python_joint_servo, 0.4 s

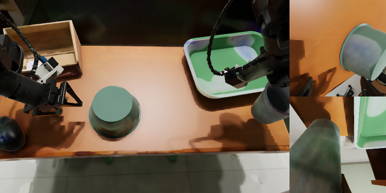R joints -4 99 83 -76 33 -90, 295 -345 163, -8 -54 -84, 100 -9 -4, 8. L joints 10 104 62 -55 34 11, 291 184 54, 0 -57 -82, 2 -82 57, 78. Camera 59 -2 562, 45 -4 -89, -3 -100 3
right.servo_j([-0.077, 1.725, 1.441, -1.330, 0.576, -1.563])
right.gripper.move(0.008)
left.servo_j([0.175, 1.811, 1.082, -0.966, 0.596, 0.196])
left.gripper.move(0.078)

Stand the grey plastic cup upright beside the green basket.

right.servo_j([-0.137, 1.823, 1.393, -1.236, 0.505, -1.614])
right.gripper.move(0.000)
